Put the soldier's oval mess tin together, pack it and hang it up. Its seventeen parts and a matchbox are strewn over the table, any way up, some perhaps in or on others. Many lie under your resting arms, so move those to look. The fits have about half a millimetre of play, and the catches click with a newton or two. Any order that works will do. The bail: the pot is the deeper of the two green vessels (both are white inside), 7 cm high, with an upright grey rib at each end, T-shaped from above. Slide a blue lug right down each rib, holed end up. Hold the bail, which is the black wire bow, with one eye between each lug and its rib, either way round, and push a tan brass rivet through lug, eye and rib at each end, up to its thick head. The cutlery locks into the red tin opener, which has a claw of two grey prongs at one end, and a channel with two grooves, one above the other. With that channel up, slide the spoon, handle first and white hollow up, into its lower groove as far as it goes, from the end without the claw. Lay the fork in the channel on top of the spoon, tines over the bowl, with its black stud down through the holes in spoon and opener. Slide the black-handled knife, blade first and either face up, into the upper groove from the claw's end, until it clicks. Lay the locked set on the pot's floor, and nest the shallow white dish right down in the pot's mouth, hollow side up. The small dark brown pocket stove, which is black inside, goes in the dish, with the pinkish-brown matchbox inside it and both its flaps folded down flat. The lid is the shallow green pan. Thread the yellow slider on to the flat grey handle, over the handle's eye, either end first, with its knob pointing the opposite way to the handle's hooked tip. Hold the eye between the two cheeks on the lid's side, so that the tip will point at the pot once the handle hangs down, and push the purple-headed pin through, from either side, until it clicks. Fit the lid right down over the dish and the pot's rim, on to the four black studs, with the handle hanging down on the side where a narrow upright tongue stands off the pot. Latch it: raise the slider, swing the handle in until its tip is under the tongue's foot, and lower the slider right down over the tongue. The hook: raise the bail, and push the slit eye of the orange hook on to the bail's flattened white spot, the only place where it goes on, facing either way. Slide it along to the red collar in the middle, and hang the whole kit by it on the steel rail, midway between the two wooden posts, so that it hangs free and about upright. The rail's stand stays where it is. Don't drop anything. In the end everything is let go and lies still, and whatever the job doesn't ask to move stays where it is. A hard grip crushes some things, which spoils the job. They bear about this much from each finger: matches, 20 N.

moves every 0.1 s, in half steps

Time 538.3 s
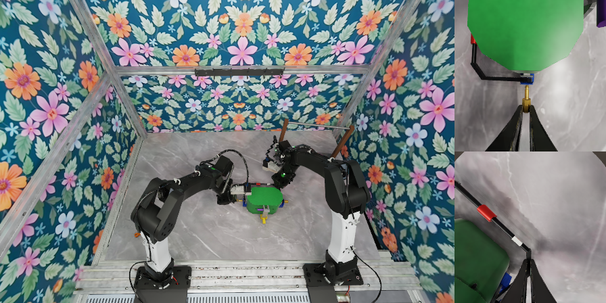C551 R559718368481598496572517568006 L509711348548588499498500400011

L515502503
L513502503
L513502503
L513502503
L511502504
L510500506
